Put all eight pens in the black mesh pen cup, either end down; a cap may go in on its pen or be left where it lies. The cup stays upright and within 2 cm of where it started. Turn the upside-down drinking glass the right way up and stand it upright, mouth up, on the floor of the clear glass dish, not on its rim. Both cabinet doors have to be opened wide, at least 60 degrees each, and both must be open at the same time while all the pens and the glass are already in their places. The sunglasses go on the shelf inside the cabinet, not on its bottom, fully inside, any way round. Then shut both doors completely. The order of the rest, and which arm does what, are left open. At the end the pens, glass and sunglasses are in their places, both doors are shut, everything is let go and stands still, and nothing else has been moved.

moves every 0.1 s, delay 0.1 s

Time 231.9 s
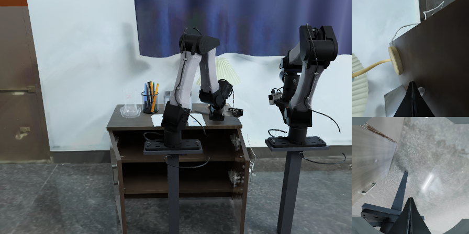C520 R614615545499600499593501537000 L550623596513554583484584448000

L513498481497507498500
L509498486497505498500
L507491487497504498500
L506485487498504498500
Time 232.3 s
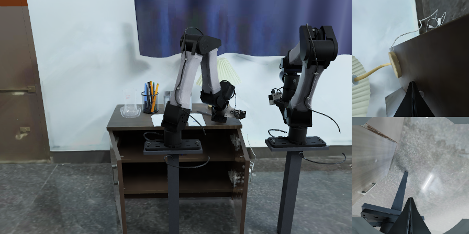C520 R614615545499600499593501537000 L552623593516555582482583448000

L507477485495505501510
L507469486493505503510
L510468487490505507517
L514468490488506511510
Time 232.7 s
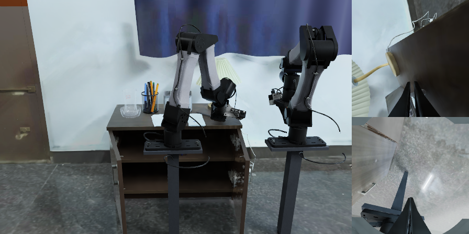C520 R614615545499600499593501537000 L551622588514563577474577442011

L516472491487507513515
L512477490485507515510
L509481488484507516510
L508484488484507516506
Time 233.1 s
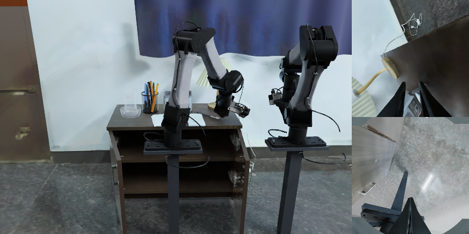C520 R614615545499600499593501537000 L554619586506576565460561432029

L507490488483507517500
L504498487481507519500
L502498489480507520500
L502495492480508519500
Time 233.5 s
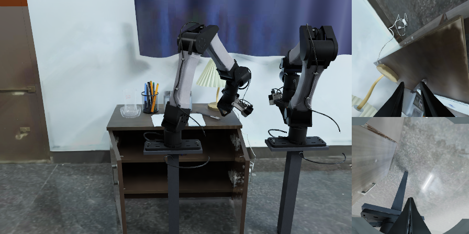C520 R614615545499600499593501537000 L556618585494586550447540425033

L501492494483507515500
L498491495486506512500
L496490494490504508500
L499489495495503504500
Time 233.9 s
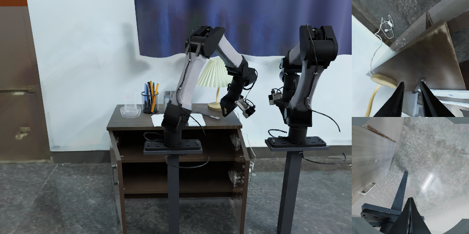C520 R614615545499600499593501537000 L557619584483592536438518423033

L500489498498502501500
L502489500
L504488502
L505488503
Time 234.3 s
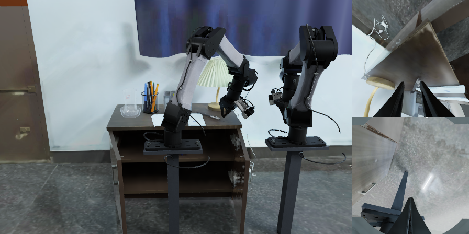C520 R614615545499600499593501537000 L556619582479592532437512423033

L505489504
L504490503
L503492502
L502493501
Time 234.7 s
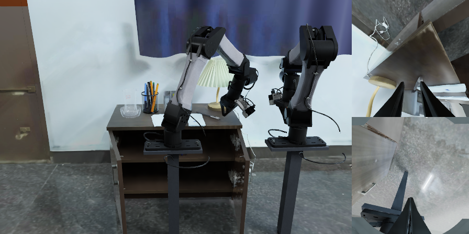C520 R614615545499600499593501537000 L557618583480593532436513424033

L502493502
L502494502
L502494501
L501494501
L501495501
L501497501
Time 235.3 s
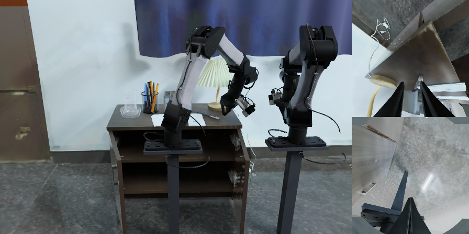C520 R614615545499600499593501537000 L557617583481592533436514424033

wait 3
L498501500
L496501501
L493502501500501500500
L490502501
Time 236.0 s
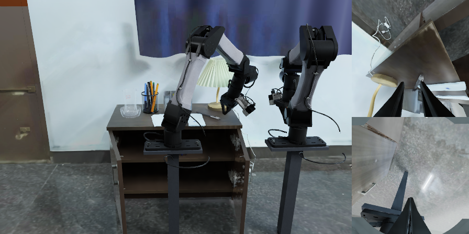C520 R614615545499600499593501537000 L557616583481592533436514424034

L489503501500502501500
L489506500
L489508500
L489508500
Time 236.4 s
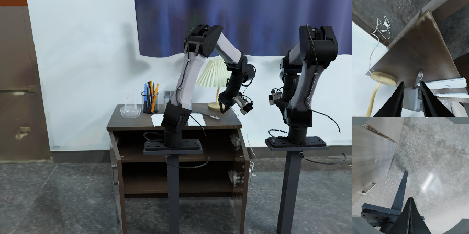C520 R614615545499600499593501537000 L555615584481592533435514425034

L489507501501502500500
L490507501
L491507501
L491507502
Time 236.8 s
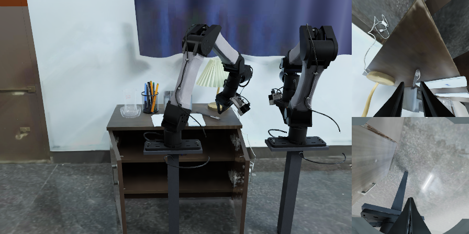C520 R614615545499600499593501537000 L552616584481592533434513426034

L490507502501502500500
L490507501
L490507501501502500505
L490507501501502499505
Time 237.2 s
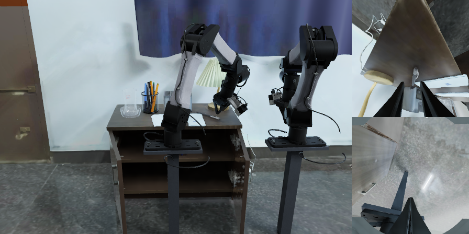C520 R614615545499600499593501537000 L549616584481592534433513427035

L490507501
L490507501501502500500
L491508502
L492508501
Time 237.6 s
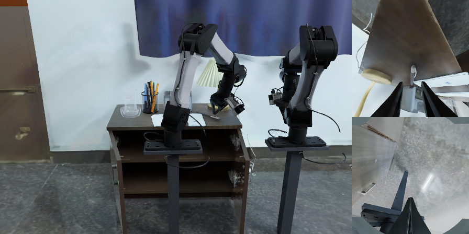C520 R614615545499600499593501537000 L547616585482592534432514428038

L492510501
L494512502
L495511502
L496513502
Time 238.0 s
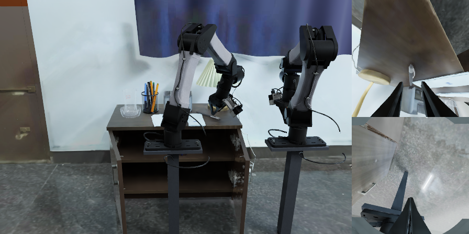C520 R614615545499600499593501537000 L545617585482592535431513428038

L496515502
L496516500
L496518500
L496520499
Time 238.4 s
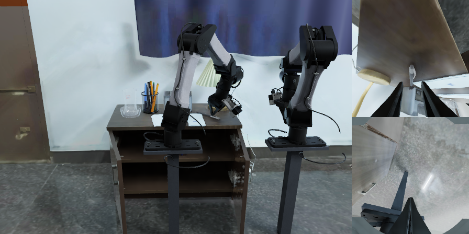C520 R614615545499600499593501537000 L545618586482592536431514429038

L496522499
L496524498
L496526497
L495528497
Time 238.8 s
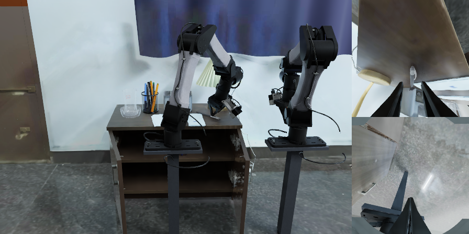C520 R614615545499600499593501537000 L545619586483591537431516429038

L495528496498501502500
L495528496497501502500
L495527496497500502500
L495525496497500502500
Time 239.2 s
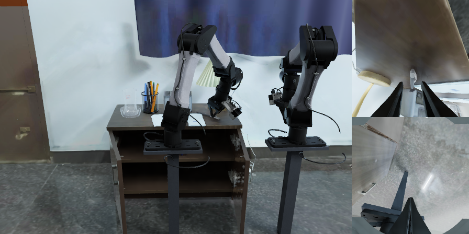C520 R614615545499600499593501537000 L545620587484591538431517430038

L494524495497500503500
L493523495496500503500
L493523495496500503500
L493523495496500503500
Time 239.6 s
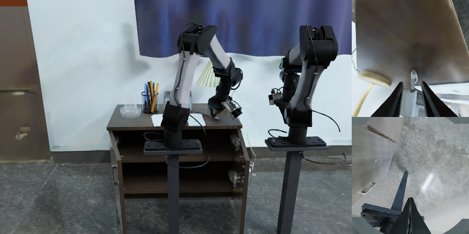C520 R614615545499600499593501537000 L545621587485591538431518430038

L494520495497500502500
L497513496
L500500500500500500500
hold
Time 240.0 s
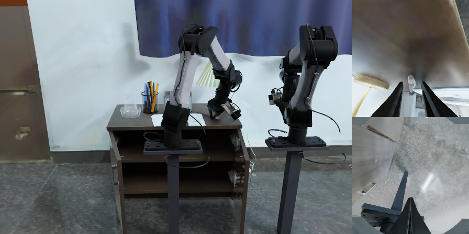C520 R614615545499600499593501537000 L544623586484591537431516430038

L500500500
L500499499
L500498499
L500497499
L501496499
L501495499
L501494499
L501493499
L501493499
L501493499500500500495
L501494499500500500495
L501494499500500500490
L501495499501500500490
L501496499501500499490
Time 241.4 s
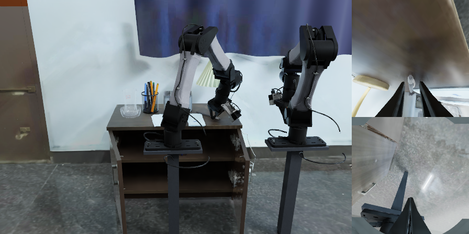C520 R614615545499600499593501537000 L544623586483592537430515430028

L501496500501500499490
L501496501501499499490
L501496500501500499491
L501495500501500499493
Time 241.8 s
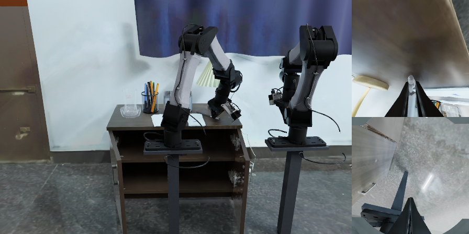C520 R614615545499600499593501537000 L544623586483592537430515430014

L501495500501500499493
L503490499501499499495
L504484497501499499495
L509475491501499499505
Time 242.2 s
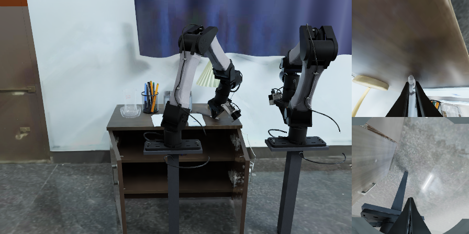C520 R614615545499600499593501537000 L544623586483592536430515430013

L515466487
L517463486503496496500
L514464486504492493500
L505469489506486489500
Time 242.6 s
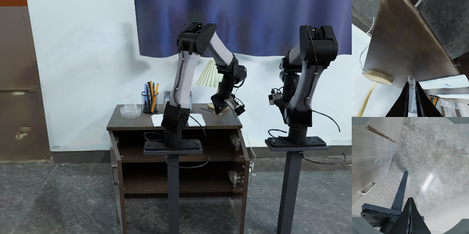C520 R614615545499600499593501537000 L548615582485592537431517430013

L500473493507481486500
L497477495507479484500
L493482494507478483500
L490485497506478482500
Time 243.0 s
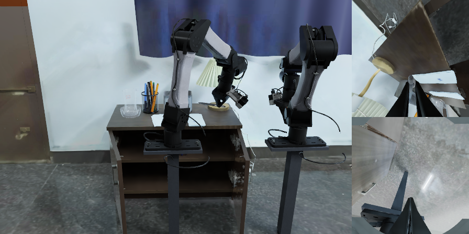C520 R614615545499600499593501537000 L548606580491591541445530422013

L489483500508477481500
L487481506509477480500
L485479509510476479500
L483479512510477479500
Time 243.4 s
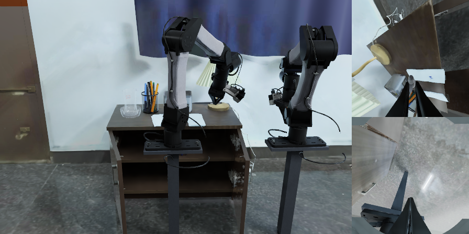C520 R614615545499600499593501537000 L542602577495590544467540414013

L482479513511477478500
L480479515511478478500
L479478515511478478500
L479477517512478478500
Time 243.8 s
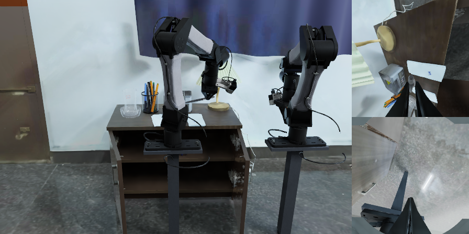C520 R614615545499600499593501537000 L534597579499587550495550413013

L479476517512479479500
L479476517512479479500
L478476518513479478500
L478476518513479478500
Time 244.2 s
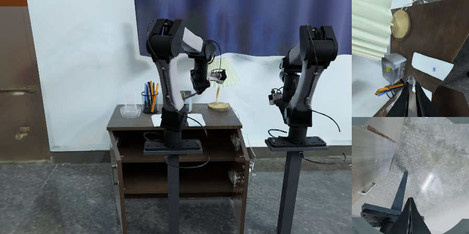C520 R614615545499600499593501537000 L524591581501583556522555419013

L477475518513479478500
L478473520513480478500
L477473520514480478500
L476473520514480479500
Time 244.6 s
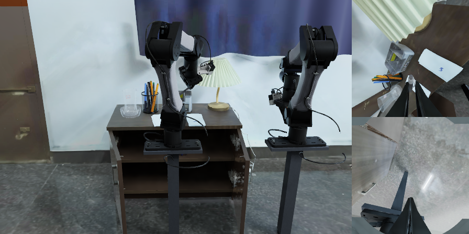C520 R614615545499600499593501537000 L514586584502578563549554432013

L476473519514480479500
L475471520515480479500
L473470521515480479500
L471469522516480479500
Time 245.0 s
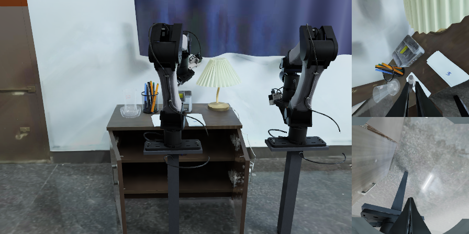C520 R614615545499600499593501537000 L504581587499573568571548449013

L471467523516480479500
L470464524518481480500
L469459526519481480500
L468455528520481481500
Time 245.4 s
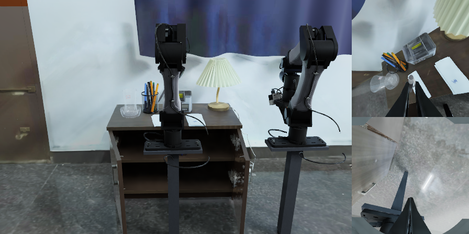C520 R614615545499600499593501537000 L492578589495570571588537469013

L468452529521481481500
L467453530520481482500
L468459529518482483500
L477466526516486487500
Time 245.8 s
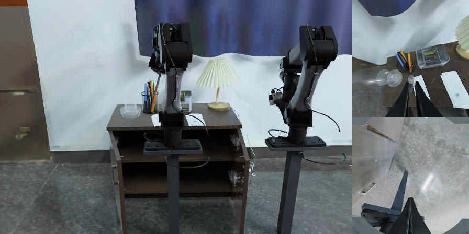C520 R614615545499600499593501537000 L481571592490564577597523493013

L481468524515489489500
L482469523514490490500
L480467523514490491500
L482469522514491493500
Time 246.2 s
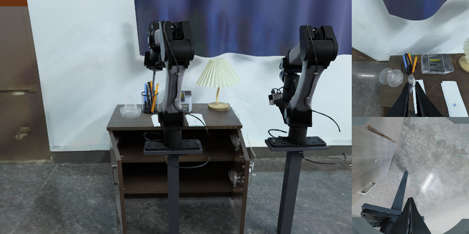C520 R614615545499600499593501537000 L475568595487561578599512507013

L485471520513493495500
L487473520512494496500
L487472520512495496500
L487473520512495497500
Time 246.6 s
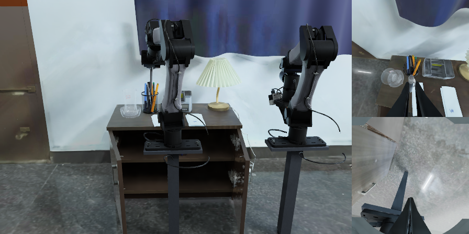C520 R614615545499600499593501537000 L472566596485560578599506515013

L486473519512495497500
L488474518512496498500
L490475518511497499500
L493475518511498500500
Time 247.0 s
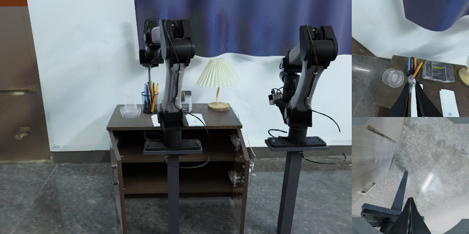C520 R614615545499600499593501537000 L470565597483560579598502520013

L494476518511499501500
L494477517510499501500
L494477517510499501500
L495479515509500502500
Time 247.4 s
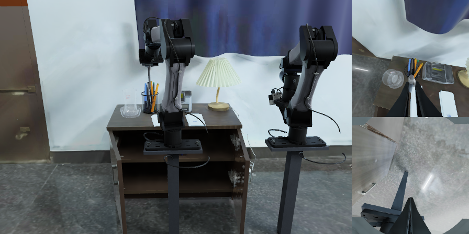C520 R614615545499600499593501537000 L469563598483558579598500521013

L496484511508500502500
L497489507505500501500
L498494504503500501500
L499498502
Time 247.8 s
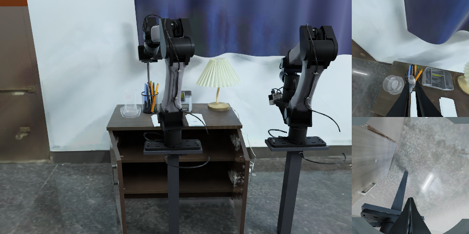C520 R614615545499600499593501537000 L468559601482552583598500521013

hold
hold
L501502499
L501502499
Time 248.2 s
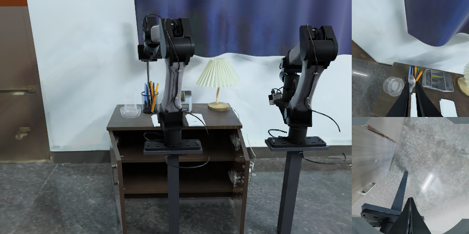C520 R614615545499600499593501537000 L468558602482551584598500521013

L501502499
L501502499
L501502499
L501502499
L500502499
L500502499
L500502499
L500502499
L500502499
L500502498
L500502499
L498504502500498500508
L495505506500495500500
L490509513501491500500
L486511520503487501500
L484509525505484501500
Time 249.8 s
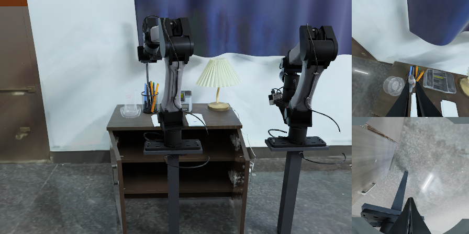C520 R614615545499600499593501537000 L467561603479553582597500525013

L483507525506483502500
L482509521507483502500
L483509517509483503500
L485511512509485503500
